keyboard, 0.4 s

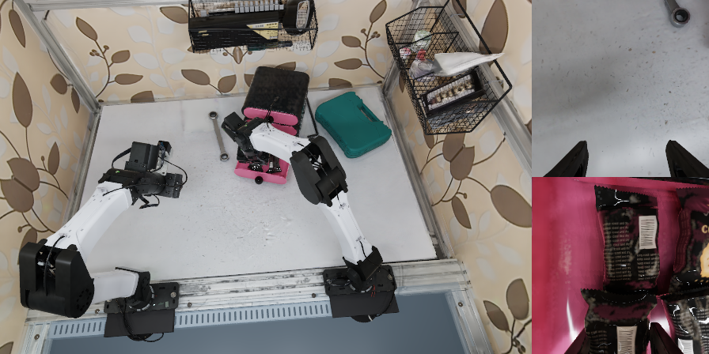R -43 928 611, 8 94 34, 99 -3 -14, 43. L -299 840 467, 9 88 47, 98 0 -19, 65. Camera 969, -1 87 50, 100 1 0

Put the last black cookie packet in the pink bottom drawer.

R> s1 z10
